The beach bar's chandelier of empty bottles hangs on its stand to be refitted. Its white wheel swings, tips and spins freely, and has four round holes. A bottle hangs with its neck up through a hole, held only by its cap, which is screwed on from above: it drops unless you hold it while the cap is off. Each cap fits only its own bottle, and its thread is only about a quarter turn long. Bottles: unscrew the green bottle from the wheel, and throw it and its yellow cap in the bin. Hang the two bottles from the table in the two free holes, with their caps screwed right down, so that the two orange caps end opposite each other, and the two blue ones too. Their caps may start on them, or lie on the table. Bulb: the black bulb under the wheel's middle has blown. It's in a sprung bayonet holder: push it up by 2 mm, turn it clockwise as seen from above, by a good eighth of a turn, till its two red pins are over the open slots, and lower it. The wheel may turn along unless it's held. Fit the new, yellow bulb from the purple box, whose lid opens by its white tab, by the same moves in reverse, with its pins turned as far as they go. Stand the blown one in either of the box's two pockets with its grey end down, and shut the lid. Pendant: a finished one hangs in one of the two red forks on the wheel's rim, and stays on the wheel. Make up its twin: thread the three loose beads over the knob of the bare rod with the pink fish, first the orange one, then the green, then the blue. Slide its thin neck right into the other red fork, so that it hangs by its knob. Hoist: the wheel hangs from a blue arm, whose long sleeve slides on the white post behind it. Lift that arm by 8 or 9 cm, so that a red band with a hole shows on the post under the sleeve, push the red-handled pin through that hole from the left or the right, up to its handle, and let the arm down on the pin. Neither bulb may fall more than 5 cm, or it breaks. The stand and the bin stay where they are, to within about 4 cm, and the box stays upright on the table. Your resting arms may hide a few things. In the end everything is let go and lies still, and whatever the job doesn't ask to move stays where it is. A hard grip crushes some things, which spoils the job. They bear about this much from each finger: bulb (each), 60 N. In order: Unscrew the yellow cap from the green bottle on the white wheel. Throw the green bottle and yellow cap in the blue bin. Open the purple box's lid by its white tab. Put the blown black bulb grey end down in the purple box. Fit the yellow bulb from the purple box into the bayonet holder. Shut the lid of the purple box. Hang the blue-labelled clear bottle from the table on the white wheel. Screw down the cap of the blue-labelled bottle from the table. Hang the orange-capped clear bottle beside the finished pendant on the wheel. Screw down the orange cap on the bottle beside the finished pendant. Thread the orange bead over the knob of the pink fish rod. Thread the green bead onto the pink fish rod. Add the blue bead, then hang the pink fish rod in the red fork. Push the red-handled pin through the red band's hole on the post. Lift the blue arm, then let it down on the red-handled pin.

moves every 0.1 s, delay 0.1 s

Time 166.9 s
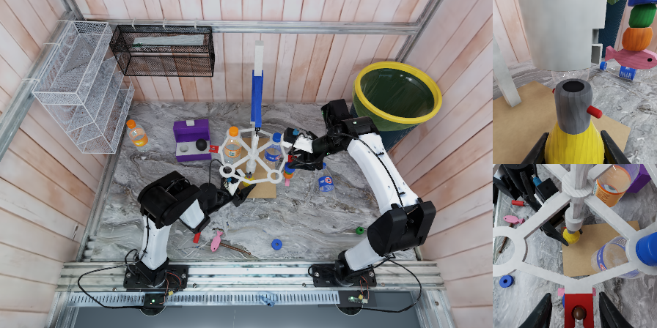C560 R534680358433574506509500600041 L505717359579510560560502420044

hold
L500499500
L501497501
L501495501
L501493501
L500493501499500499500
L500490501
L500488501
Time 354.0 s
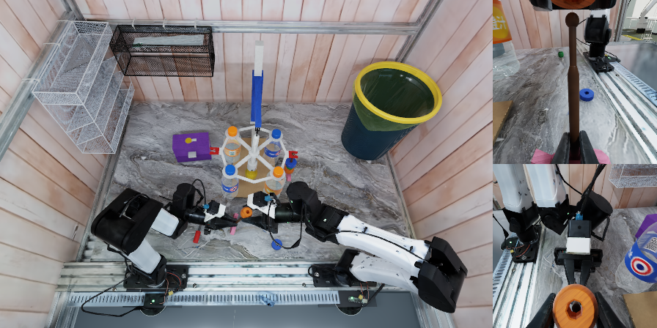C560 R498692318407536508509500600033 L493716318598513485485500401007

hold
hold
hold
R500501501
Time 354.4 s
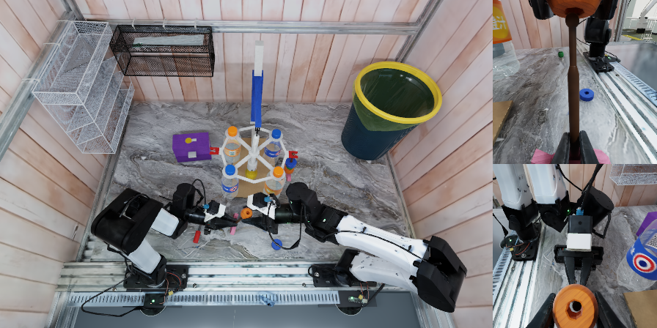C560 R498693318407536508509499600033 L493716318598513485485500401007

R501501502
R501501502
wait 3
R499503500
R499505500
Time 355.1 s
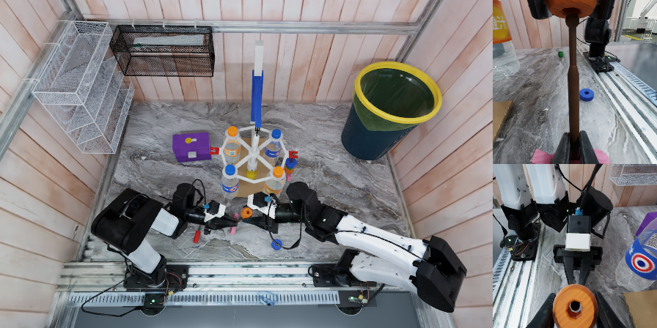C560 R498693319407536508509499600033 L493716318598513485485500401007

R498506500
R498505500
R498505500
R498505500
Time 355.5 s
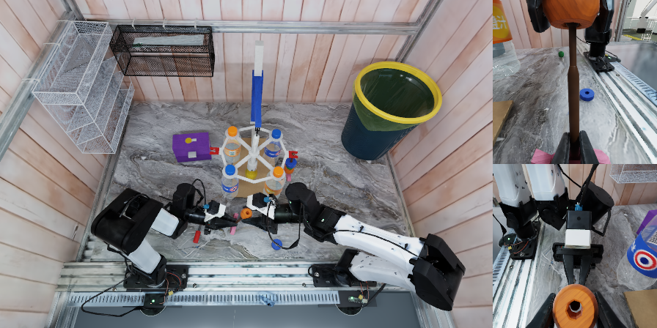C560 R498695319407536508509499600033 L493716318598513485485499401007

R498503500
R498502499
hold
hold
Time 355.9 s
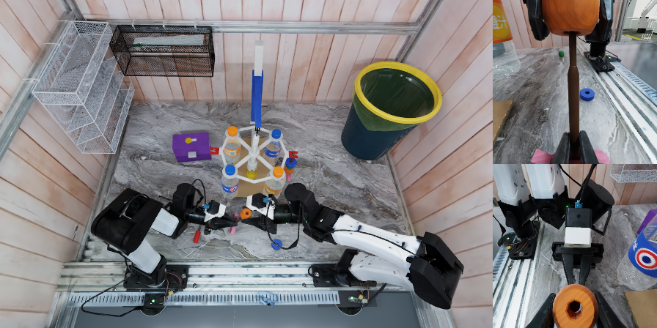C560 R498696319407536508508499600033 L493716318598513486485499401007

hold
R498505501
R497510501
R495513501
R495514501
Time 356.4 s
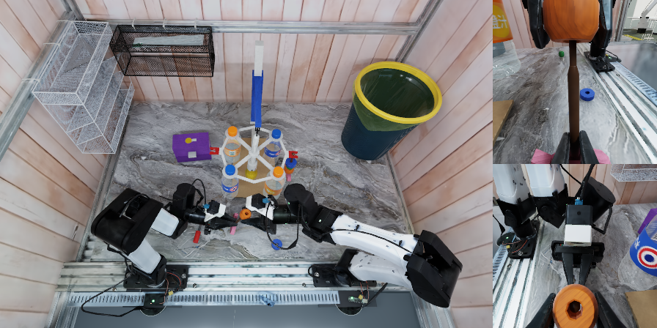C560 R497698319407536508508499600033 L493716318598514486486499401007

R495513501
R495513501
R494513501
R494512501
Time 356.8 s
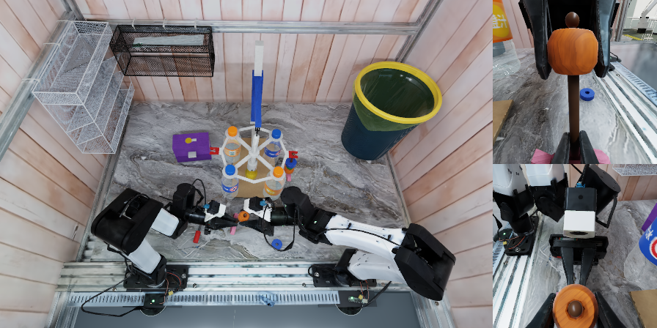C560 R496703319407536507508499600033 L493716318598514486486499401007

R494513501
R494513501
R496508501
R498503501
